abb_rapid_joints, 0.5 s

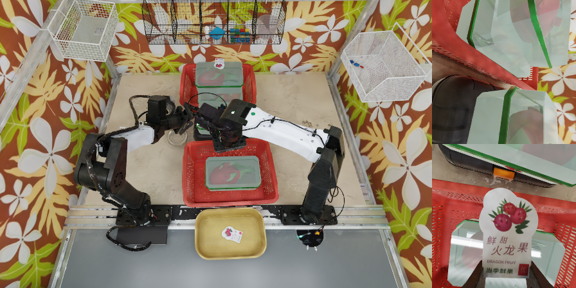R joints 62 103 100 -79 14 50, 204 -6 187, 26 0 -96, 19 -98 5, 38. L joints -13 88 42 11 36 -55, 367 122 131, 52 -72 -47, 9 -49 86, 84. Camera -185 27 887, 49 1 -87, 0 -100 -1
T_ROB_R: MoveAbsJ [61.9,103.0,99.6,-78.9,13.6,49.9], vmax, fine, tool0;
T_ROB_R: g_MoveTo 38.0;
T_ROB_L: MoveAbsJ [-12.6,88.0,42.3,11.1,35.7,-55.3], vmax, fine, tool0;
T_ROB_L: g_MoveTo 83.6;

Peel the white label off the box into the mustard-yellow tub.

T_ROB_R: MoveAbsJ [71.7,92.1,85.4,-73.2,11.1,42.6], vmax, fine, tool0;
T_ROB_R: g_MoveTo 33.2;
T_ROB_L: MoveAbsJ [-12.0,84.8,44.9,8.1,38.0,-54.5], vmax, fine, tool0;
T_ROB_L: g_MoveTo 84.0;
